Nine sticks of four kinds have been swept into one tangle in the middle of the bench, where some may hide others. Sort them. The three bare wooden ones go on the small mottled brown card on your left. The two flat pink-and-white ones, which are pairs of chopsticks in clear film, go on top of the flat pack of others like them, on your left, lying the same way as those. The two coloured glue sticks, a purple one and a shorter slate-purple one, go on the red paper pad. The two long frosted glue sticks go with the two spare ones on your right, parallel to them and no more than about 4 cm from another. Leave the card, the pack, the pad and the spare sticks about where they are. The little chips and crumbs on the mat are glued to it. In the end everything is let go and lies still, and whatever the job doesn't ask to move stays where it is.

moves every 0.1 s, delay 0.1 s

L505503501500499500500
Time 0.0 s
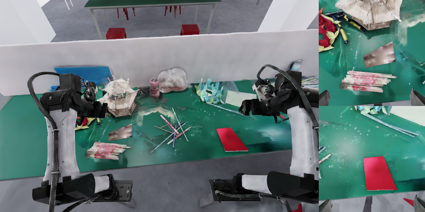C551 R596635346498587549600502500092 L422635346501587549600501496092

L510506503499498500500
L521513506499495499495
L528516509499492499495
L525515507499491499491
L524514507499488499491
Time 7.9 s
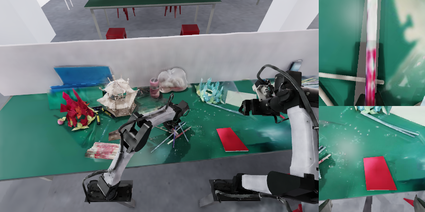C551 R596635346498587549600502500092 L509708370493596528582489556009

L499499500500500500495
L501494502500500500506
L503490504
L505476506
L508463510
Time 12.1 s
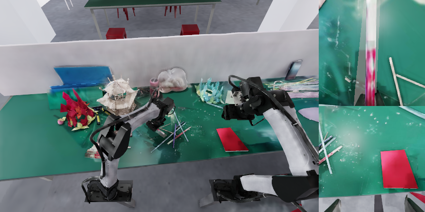C551 R577647347496592539600503502069 L482691358481596521566497575009

R476520505496508499491 L460492489504489502500
R470524505495507499491 L453492486504487502500
R478519505496507499491 L462491490504489502500
R478519504497508499491 L462492489504490502500
R475520505497508499491 L459494486504489503500
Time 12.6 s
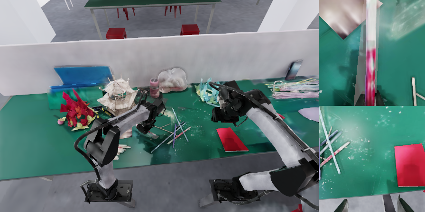C551 R565656347498595532600503498052 L469690353476595518556498583009

R469524505496507499491 L453495483503488503500
R477520504496506498491 L463494489504490503500
R477520504496507498491 L463494489504490503500
R473520505497507499491 L459496486503489503500
R467523506497506499491 L453496483502488503500
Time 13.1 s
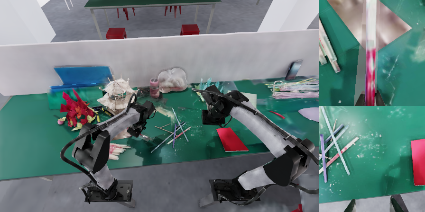C551 R553665348500597525600501495035 L455690348472595515545499589009

R474516506498506500494 L462495486503490503500
R474514507498506500500 L463496485502491503500
R470514509499506501500 L459498482501490504500
R462516510499505502500 L453498480501489504500
R469511509500504502500 L462497484501492504500
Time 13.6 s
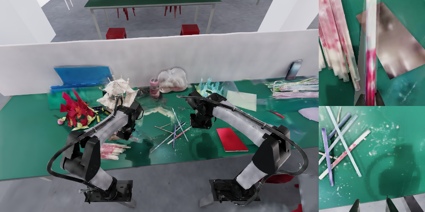C551 R542675348503599516600498491027 L441689342468594511530499595009

R468510509499505502500 L464499484501493504500
R464511510499505503500 L463502482500493505500
R458516509498505504500 L458503480499492505500
R466513506498504504500 L467501485500495504500
R466513506498504504500 L473506488500497504500
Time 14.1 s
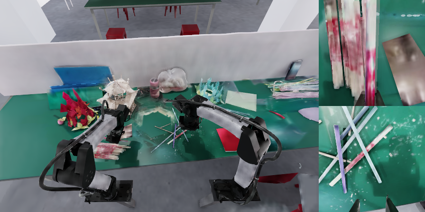C551 R530684349505599510599497488027 L427690336465594505516501599009

R464515508498504504500 L477511489500498504500
R461519508497504504500 L476514487499497504500
R467522505498504503500 L482517489500499503500
R473520505499503503500 L487519491500500503500
R479515505500503503500 L491518492500501503500
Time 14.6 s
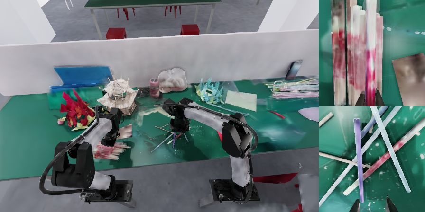C551 R519694350504600505599496485027 L420695334464593503511501599009

R484507505501502503500 L493512492499501503500
R488504505501502503500 L493512492498501503500
R489502505502501503500 L493514493498501503500
R491504504501501503500 L493516492498501503500
R492505503 L493514491498501503500
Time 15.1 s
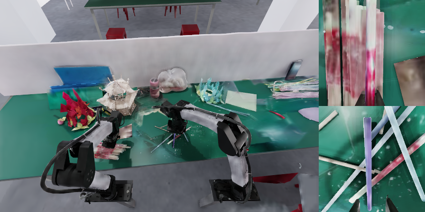C551 R516697350503600504599498484027 L420700335464593505511499599009

R494506501 L493512491498501503500
R495507501 L493512492498501503500
R496506500 L493512492497501503500
R497506500 L493511492497501503500
R497506499 L493508492498501503500
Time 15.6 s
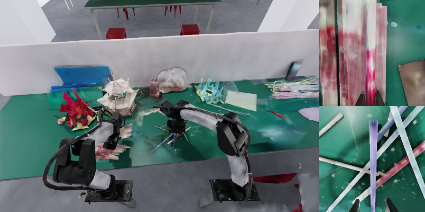C551 R515698351501600505599500484027 L420704334464593505511499599009

R498506499 L493506492498500503500
R498506499 L493505492498500503500
R498506499 L493505492498500503500
R498506499 L493505492498500503500
R498506499 L493505492498500503500
R498506499 L493505492498500503500
R498506499 L493505492498500503500
R498505499 L493505492498500503500
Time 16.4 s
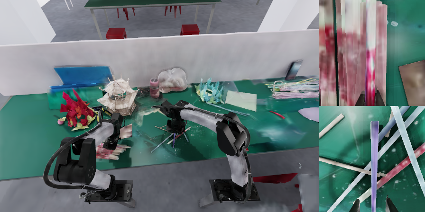C551 R515698351501600505599500484027 L420704334464593505512500599009

R499503499 L493505492498500503500
R499501499 L493505492498500503500
L493505492498500503500
L493505492498500503500
L493505492498500503500
L494505492498500503500
R499508498 L494505492498500503500
R498515497 L493505492498500503500
R500520496 L493505492498500503500
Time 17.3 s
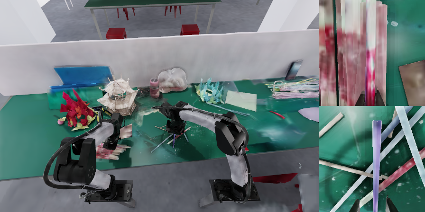C551 R514701351501600505599500483027 L420704334464593505512500599009

R501521496 L493505492498500503500
R502514497 L494505492498500503500
R501506498 L493505492498500503500
R500500500500500500495 L493505492498500503514
R499499501500500500495 L493505492498500503513
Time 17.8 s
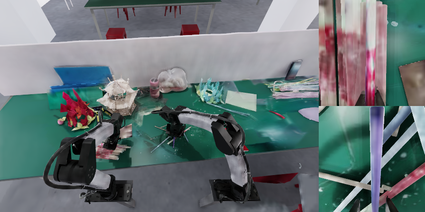C551 R514707350501600504599499483026 L420704334464593504512500599011

R499499501500500500491 L494505493499500503508
R499499501500500500491 L494505496
R499499501501500500491 L494505496
R499498501501500500493 L494505496
R499498501501500500495 L494505496
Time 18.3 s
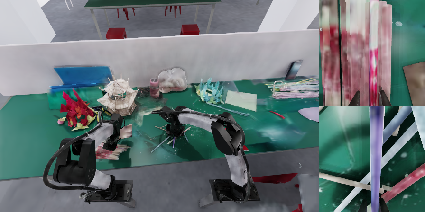C551 R514707350501600504599499483010 L420704333464593503512501599020

R500499501501500500495 L494505496
R500499502501500500495 L494505496
R500499502501500500495 L494505496
R500498502501500500495 L494505496
R500498502501500500495 L494505496
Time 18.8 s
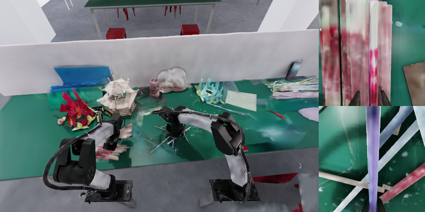C551 R514707350501600504599499483007 L420704333464593503512501599020

R499494503501500500506 L494501498
R498490504 L493497500
R496477506 L493486502
R493465509 L493475504
R491456511503500502500 L494465507
R492455510503500503500 L495460510504501502500
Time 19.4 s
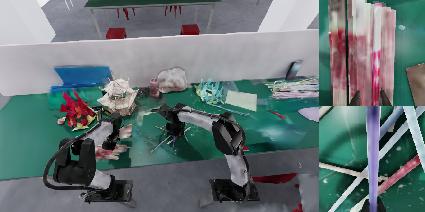C551 R514702350503600502599497483007 L419701332463593500511505599021

R494464508503500502500 L496465509505501501500
R495471507503500503500 L496471508505501501500
R496480505503500502500 L497481506504501501500
R497485505503500502500 L497487505504501501500
R497487505503500502500 L497489504504501501500
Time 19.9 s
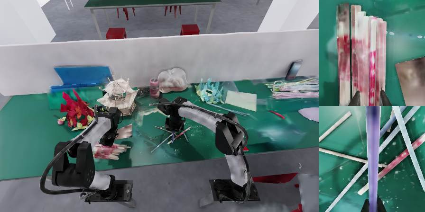C551 R513693351503600503599498483007 L419693334463593500511504599021

R497487504503500502500 L497489504504501501500
R497487505503500502500 L497489504504501501500
R497487504503500502500 L497489504504501501500
R497487504503500502500 L497489504504501501500
R497487505503500502500 L497491504503500501500
R497487505503500502500 L498495502
R497487504503500502500 L499498500
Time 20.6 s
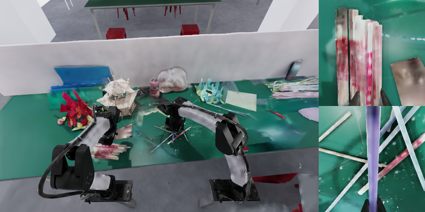C551 R513693351503600503599498483007 L418691335462593504512501599021

R497487505503500502500
R497487505503500502500
R497487505503500502500
R497487505503500502500
R497487505503500502500
R498490504
R500492502
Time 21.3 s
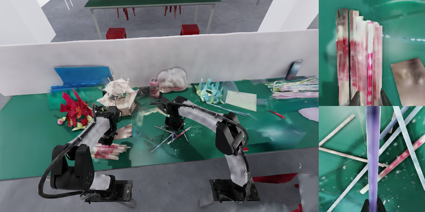C551 R512692351502600504599499483007 L418691334462592503512501599021

R501494501
R501494501
R501494501
R501494501
R501494501
R501494501
R501494501
R501494501
R500495501
R500496501
hold
